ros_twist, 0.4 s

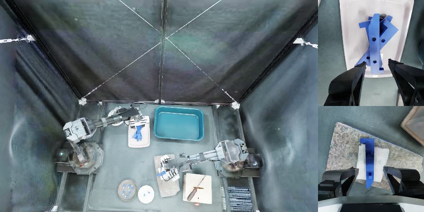R -72 -55 61, -1 1 -100, -87 -49 0, 51. L 194 141 99, -1 0 -100, 16 -99 0, 35. Camera -219 19 1258, 45 -1 -89, 2 -100 2

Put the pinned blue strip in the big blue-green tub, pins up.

right_twist: {linear: {x: -0.002, y: -0.005, z: -0.017}, angular: {x: 0.01, y: -0.01, z: 0.01}}
right_gripper: {position: 0.050}
left_twist: {linear: {x: 0.000, y: 0.000, z: 0.000}, angular: {x: 0.00, y: 0.00, z: 0.00}}
left_gripper: {position: 0.034}
